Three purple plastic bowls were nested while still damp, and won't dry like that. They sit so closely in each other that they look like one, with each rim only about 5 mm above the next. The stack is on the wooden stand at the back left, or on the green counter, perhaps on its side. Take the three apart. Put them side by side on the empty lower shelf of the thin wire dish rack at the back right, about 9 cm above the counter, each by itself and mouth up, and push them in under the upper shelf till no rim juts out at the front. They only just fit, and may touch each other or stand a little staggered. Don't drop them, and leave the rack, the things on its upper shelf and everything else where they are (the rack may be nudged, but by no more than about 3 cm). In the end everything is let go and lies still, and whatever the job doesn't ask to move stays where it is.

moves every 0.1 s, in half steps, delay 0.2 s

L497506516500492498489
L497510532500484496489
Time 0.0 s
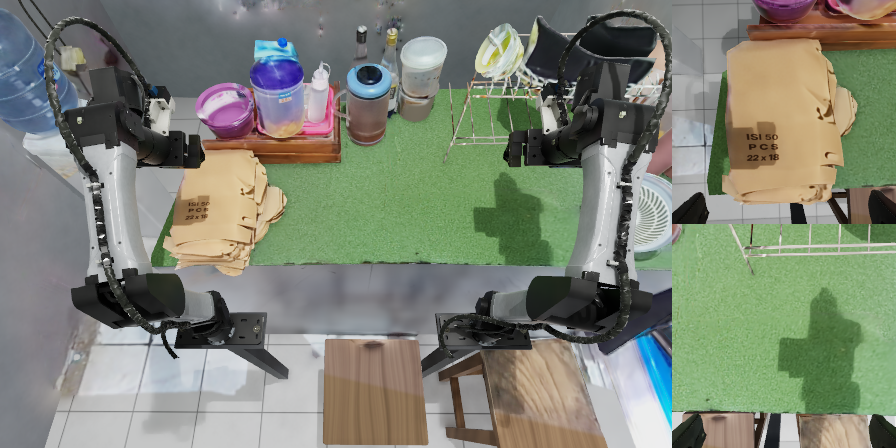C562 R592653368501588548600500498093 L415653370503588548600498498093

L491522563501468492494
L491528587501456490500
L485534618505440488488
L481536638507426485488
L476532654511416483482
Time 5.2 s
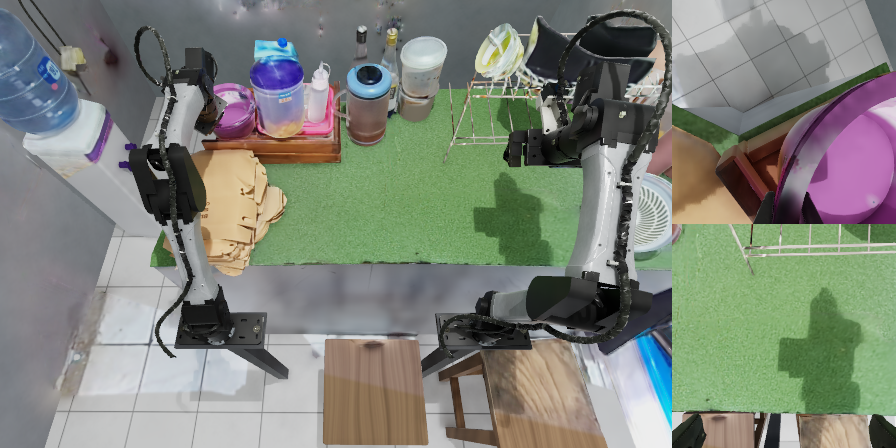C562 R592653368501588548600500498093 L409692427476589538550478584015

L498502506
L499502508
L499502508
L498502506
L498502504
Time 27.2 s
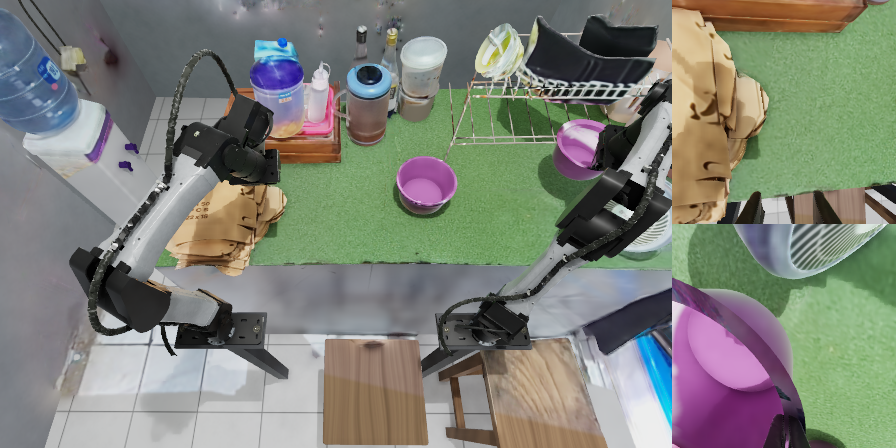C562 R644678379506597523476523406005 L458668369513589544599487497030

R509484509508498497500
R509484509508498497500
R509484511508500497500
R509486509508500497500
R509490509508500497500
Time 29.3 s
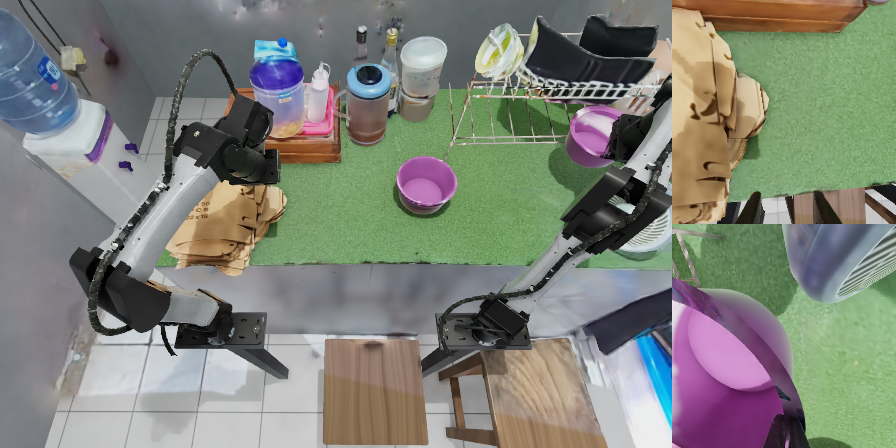C562 R651676387509595531477532408005 L458668369513589544599487497030

R528516602522500498500
R524518596526500498500
R522518595528500496500
R519522583524500496500
R518528575520500496500
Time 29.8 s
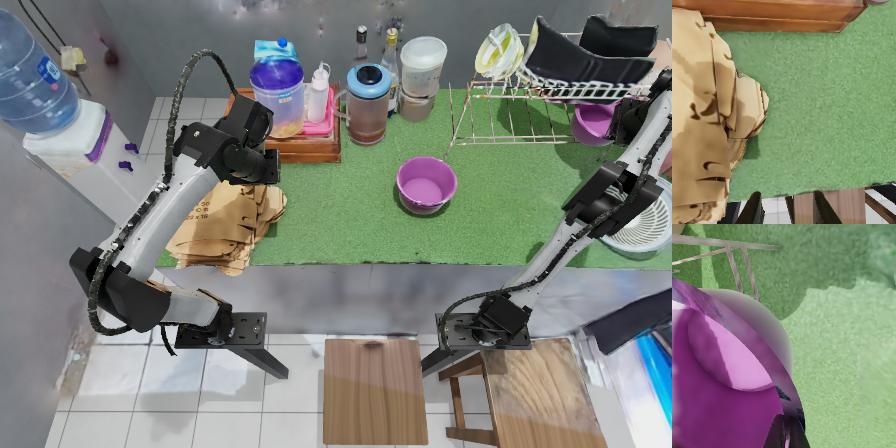C562 R659679405512589544478546414005 L458668369513589544599487497030

R515538561512500499500
R512544551508500501500
R510544545
R508540544
R503526538
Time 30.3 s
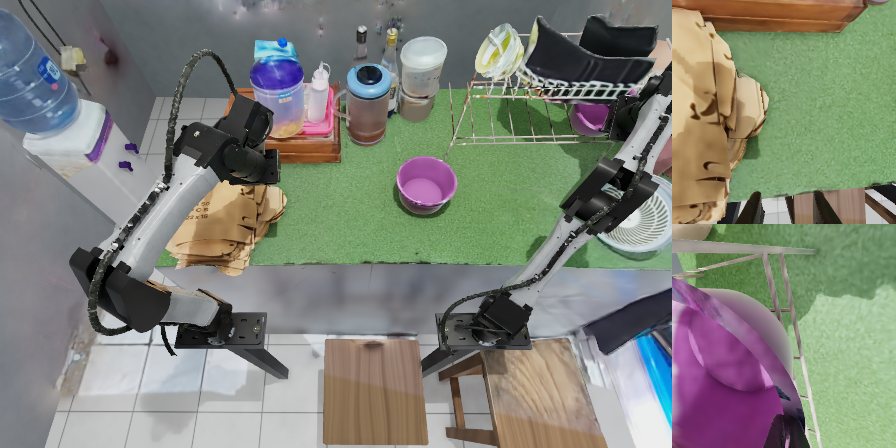C562 R663686413513587548478550416005 L458668369513589544599487497030

R498514530
R496504522
R496502520
R495504518
R495506518
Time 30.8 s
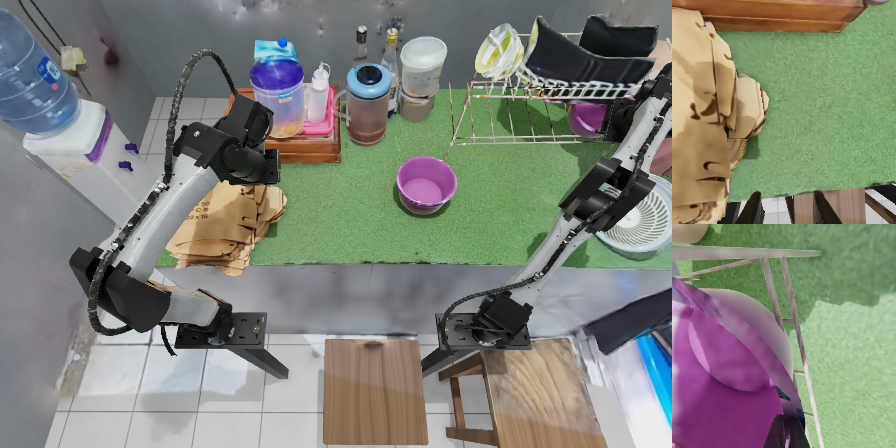C562 R664687415513586549479551417005 L458668369513589544599487497030

R495508516
R497508510
R498504504
hold
hold
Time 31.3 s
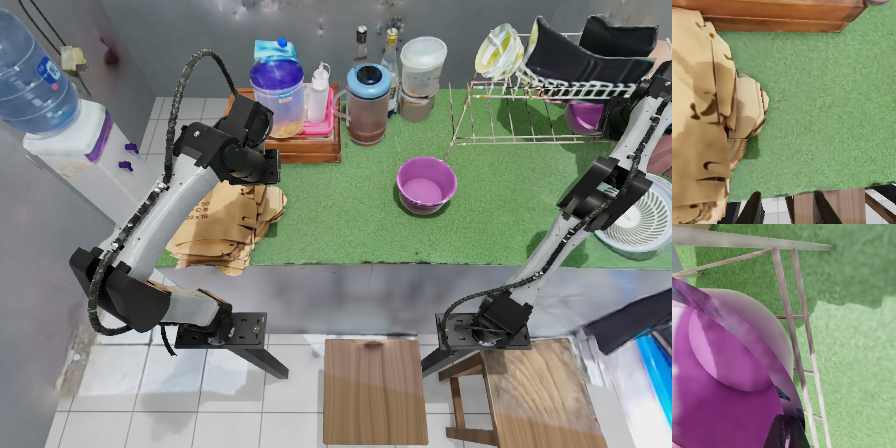C562 R663688417512585551479552417005 L458668369513589544599487497030

hold
R500500498500500500540
R500502498500500500540
R500502496498500500527
R497506492496502500505
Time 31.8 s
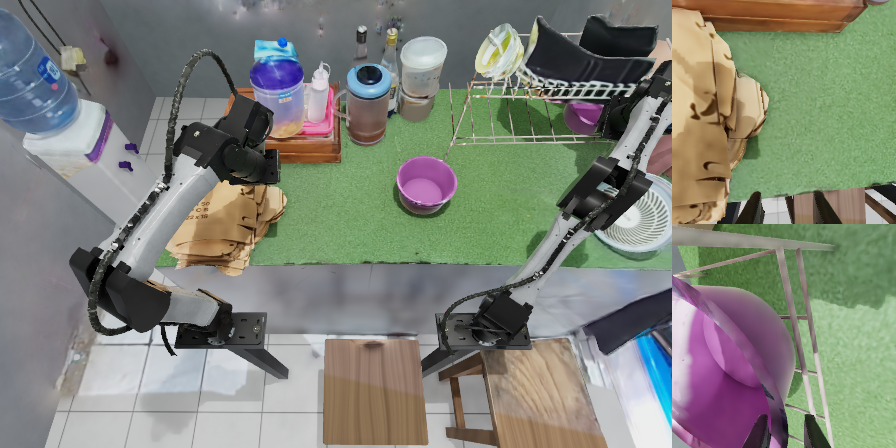C562 R663688418513584552479554418044 L458668369513589544599487497030

R497502492
R498502494
R498492496
R498488496
R513476507520502494495
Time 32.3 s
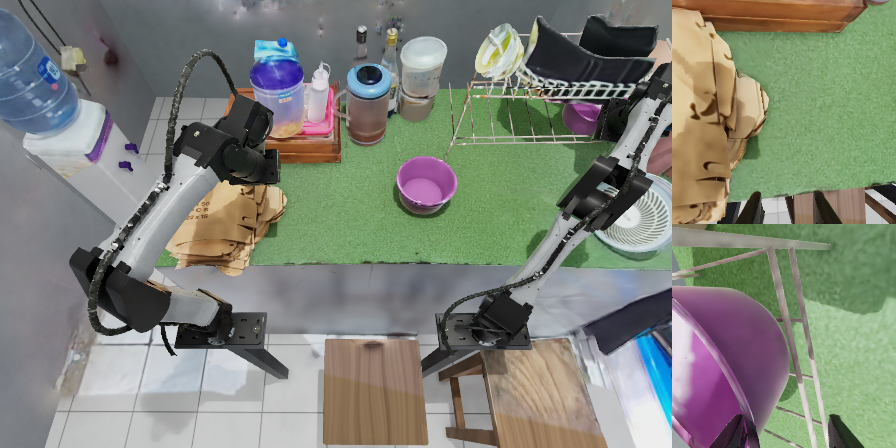C562 R663690418512585551478552417048 L458668369513589544599487497030

R529470516539502489495
R538464529553502486491
R550454548565502481494
R551454558564502479492
R537460561559502481495
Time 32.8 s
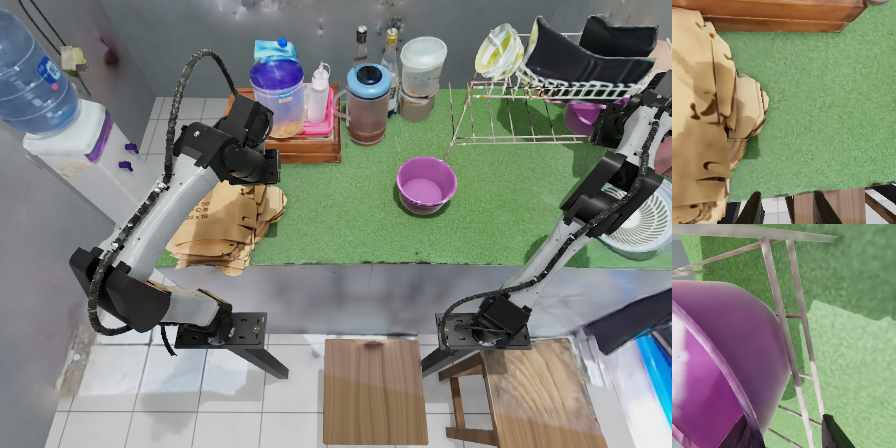C562 R664691419514577562479564426038 L458668369513589544599487497030

R527462560555500482492
R523458558553500482494
R518452545543500484500
R516452529531500487500
R512454521521498490500
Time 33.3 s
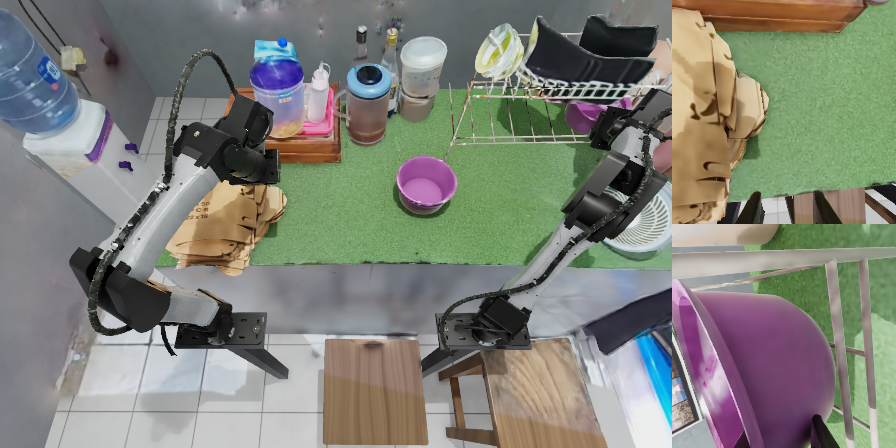C562 R668692426521557579482582446028 L458668369513589544599487497030

R509456517517498491500
R507462513513496491500
R505464512513496493500
R505470510509496493500
R504474506508498495500
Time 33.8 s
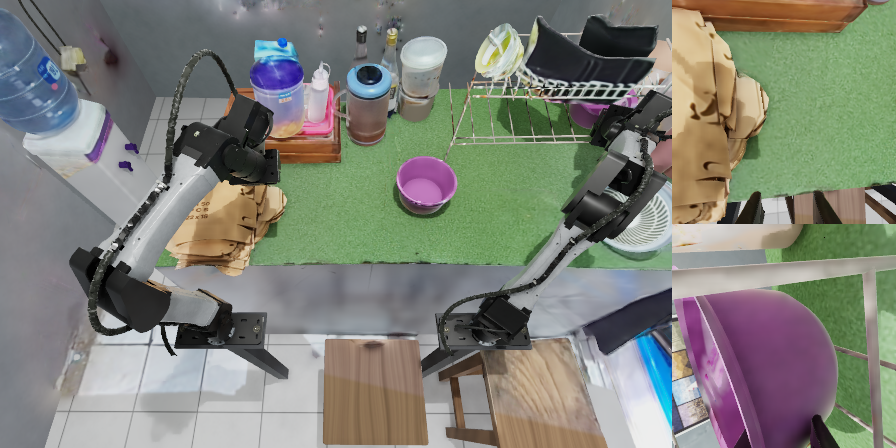C562 R669690428522552583484585451028 L458668369513589544599487497030

R504482504504500496500
R504484502
R502486500
R502488500
R502488500
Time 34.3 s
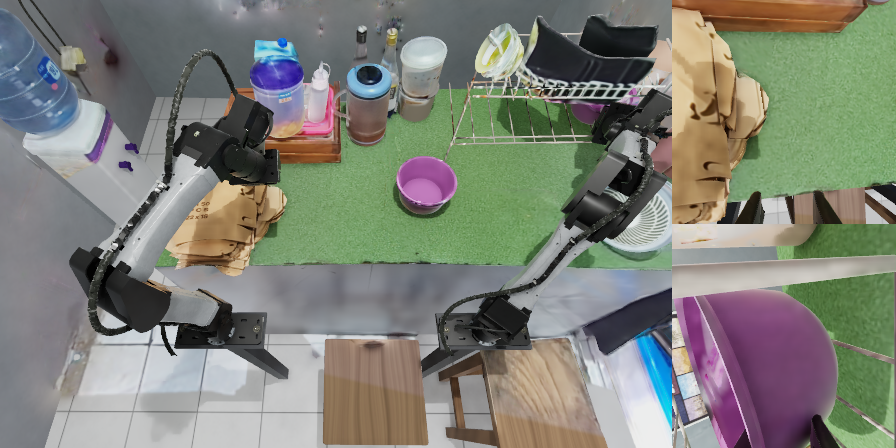C562 R669688429522550584486587453028 L458668369513589544599487497030

R502490500
R502496500
hold
R502504498
R502504498
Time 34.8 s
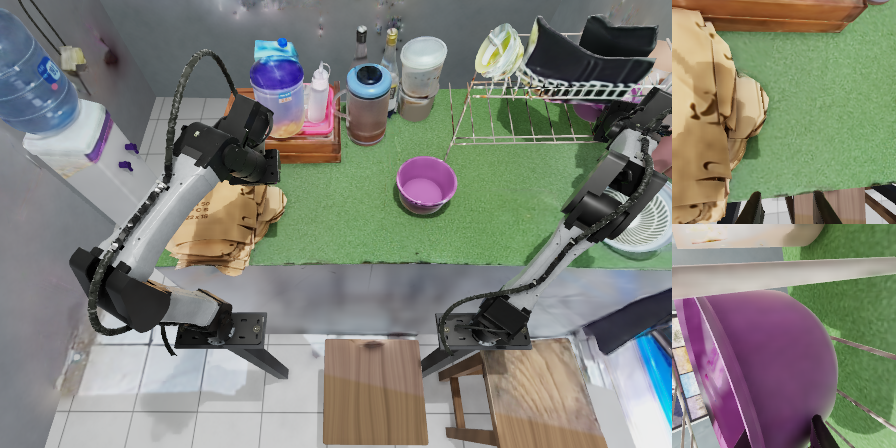C562 R669686429522548585486587453028 L458668369513589544599487497030

R502504500
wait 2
R500506498
R500506498
R500506498
R499500492
R499496486
R494486474
R489478465
R481470435494498504500
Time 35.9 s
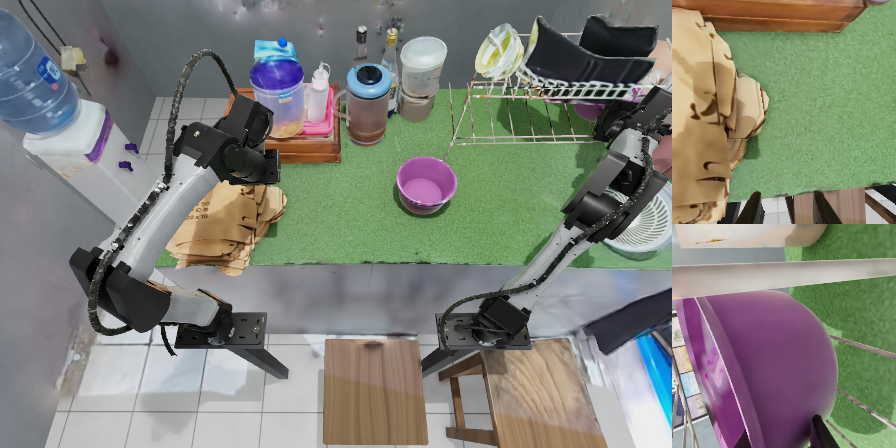C562 R669685429522548585487588454028 L458668369513589544599487497030

R477466410488498505500
R437478397475490510500
R401502396461482513500
R364536405449476518500
R348566406444474523500
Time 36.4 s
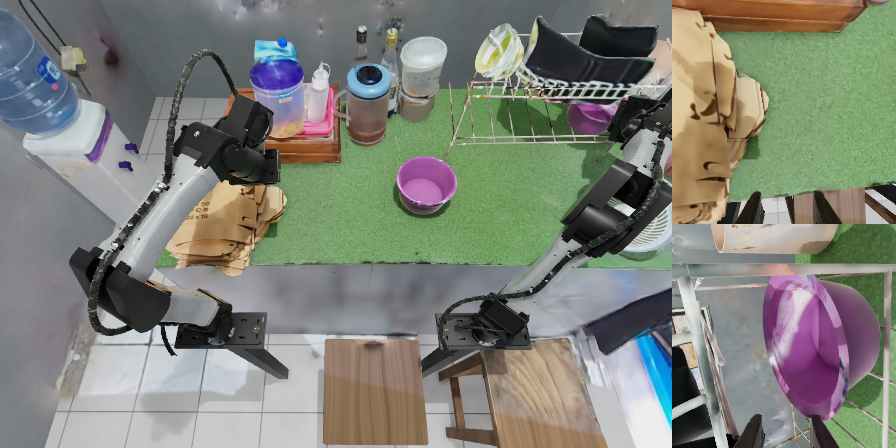C562 R661668412523551583492586449028 L458668369513589544599487497030

R335590415442478523500
R333600417443482521500
R337600417447486516495
R345592418449488512495
R353584420453492510495
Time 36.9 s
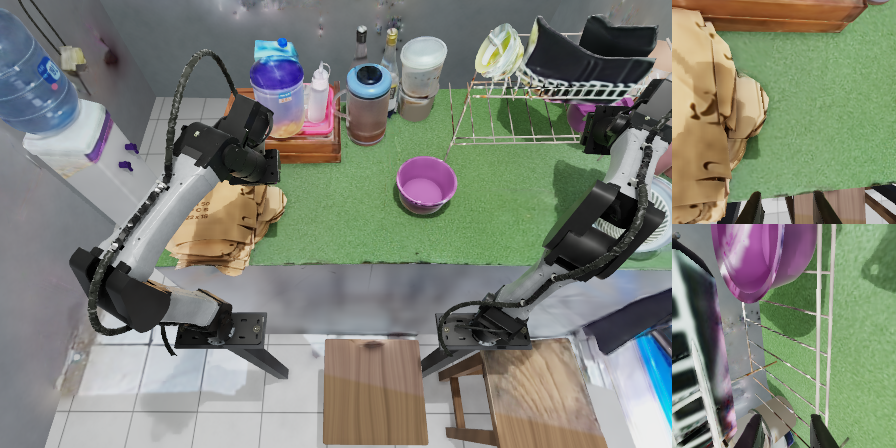C562 R633673401509570571496572430026 L458668369513589544599487497030

R357580421452494508500
R357582417452496508500
R361582415450498506500
R363584413448500506500
R366582411448502504500
